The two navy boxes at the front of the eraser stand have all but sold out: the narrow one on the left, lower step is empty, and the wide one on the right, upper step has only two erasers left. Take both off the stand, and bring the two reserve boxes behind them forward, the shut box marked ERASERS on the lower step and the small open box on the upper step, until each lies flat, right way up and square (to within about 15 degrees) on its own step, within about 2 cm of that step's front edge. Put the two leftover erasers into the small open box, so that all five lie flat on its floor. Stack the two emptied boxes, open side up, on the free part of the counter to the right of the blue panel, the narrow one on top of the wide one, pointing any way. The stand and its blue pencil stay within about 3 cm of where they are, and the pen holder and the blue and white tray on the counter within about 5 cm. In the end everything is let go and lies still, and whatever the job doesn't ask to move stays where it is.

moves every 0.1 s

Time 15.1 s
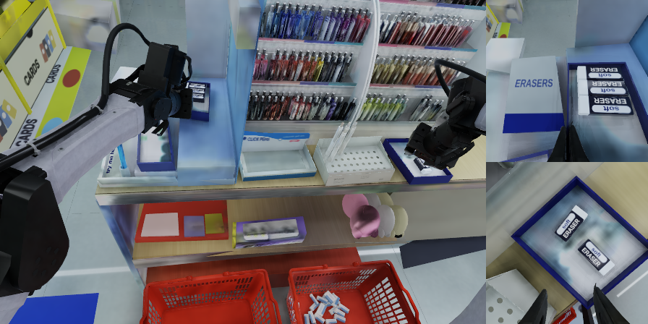C549 R624624369523589539580505440045 L472614393502559581600499498002

R518496499499548500508 L501476501504501499498
R518499498499548500511 L501483501503500499498
R518497500500548499507 L501491501
R523495502501543498507 L501498501
R527495503503538497500
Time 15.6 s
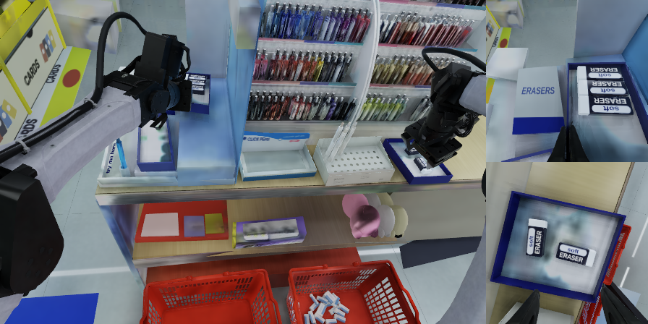C549 R627625369533593516539502408059 L472609393502556583600499498002

R531500505503526495500
R535506506503516495500
R528505502501509495500
R523501496499506496500
R517496496500505495500
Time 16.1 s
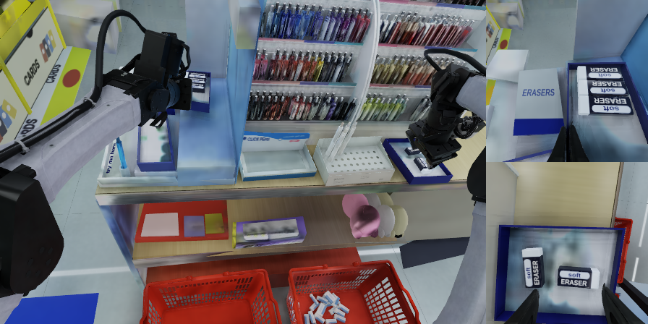C549 R632627373536592513525504403060 L472608394503556583600499498002

R514494496500504495500 L500503500
R513495495499503495500 L500504500
R513495495499503495500 L500505500
R511496496500503496500 L500505500
R509496497500502497500 L500505500
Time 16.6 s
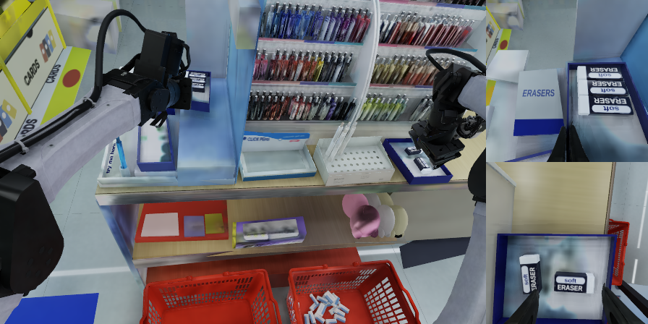C549 R634627372539591512523503403060 L472607394503556583600498498002

R505497498 L500504500
R502498500 L500504500
L500504500
L500504500
L500504500
L500504500
L500504500
L500504500
L503501488
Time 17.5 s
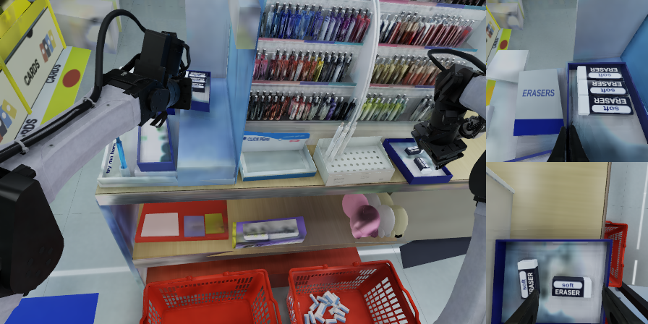C549 R636626371541591512522502403060 L472608394503555583600498498002

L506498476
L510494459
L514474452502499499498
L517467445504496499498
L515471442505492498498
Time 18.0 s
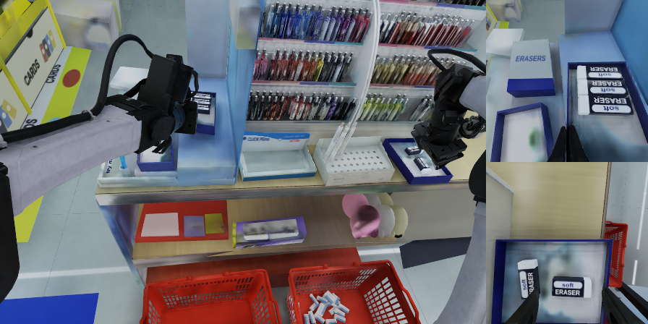C549 R636626371541591512522502403060 L477611377503558581600498498002

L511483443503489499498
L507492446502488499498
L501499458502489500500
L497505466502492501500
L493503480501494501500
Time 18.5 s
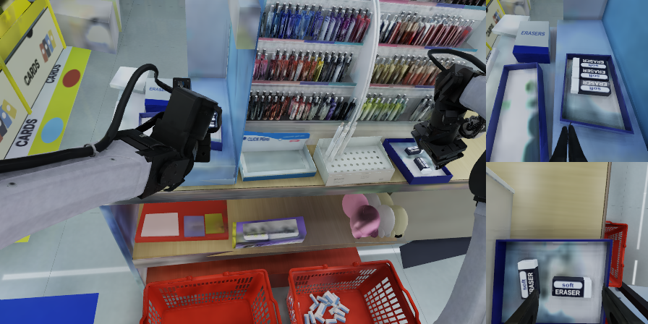C549 R636626371541591512522502403060 L483611359497557582600497506000

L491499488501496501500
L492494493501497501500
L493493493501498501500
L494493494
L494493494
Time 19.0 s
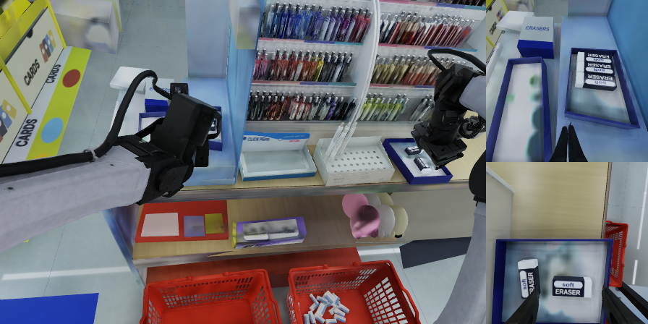C549 R636627371540591512522503403060 L482611358495557582600497508000

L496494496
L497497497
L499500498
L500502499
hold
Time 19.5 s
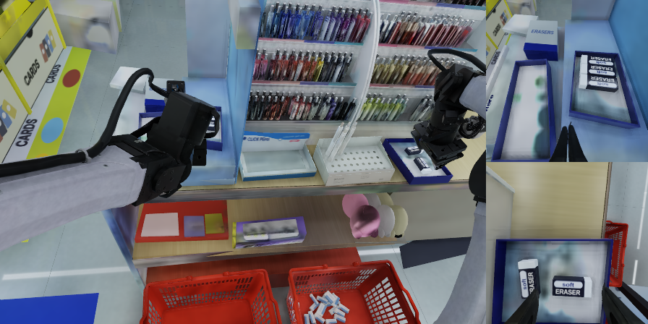C549 R635627371540591512522503403060 L481610357494556583600497509000

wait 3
L501500502499507501500
L501499505498513502500
L505496508497525503500
L507492511496533503500
L507491513496538504500
